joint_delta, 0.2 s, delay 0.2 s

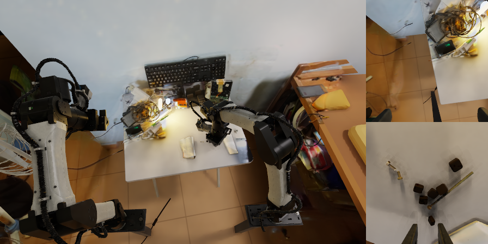R joints 31 120 88 -62 1 -20, 322 -121 23, -6 -5 -100, 77 -63 -2, 24. L joints 13 77 98 -84 7 11, 275 355 301, 47 -1 -88, 1 -100 2, 94. Camera -106 37 848, 56 0 -83, -3 -100 -2

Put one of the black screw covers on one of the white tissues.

R500490511512498500501
